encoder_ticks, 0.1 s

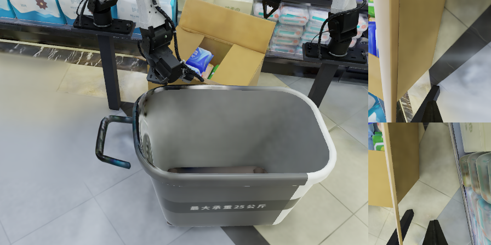R joints 38 112 60 -35 -8 -35, 246 -178 385, -5 15 -99, 96 -28 -9, 0. L joints -131 121 54 -33 -21 -36, -131 159 332, 38 -12 -92, -91 11 -39, 0. Camera -1044 0 1203, 64 6 -76, 14 -99 4
2477,3323,2731,1652,1953,1647,0,553,3427,2661,1677,1805,1643,0

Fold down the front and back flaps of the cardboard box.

2489,3338,2686,1673,1936,1653,0,544,3416,2694,1639,1765,1629,0
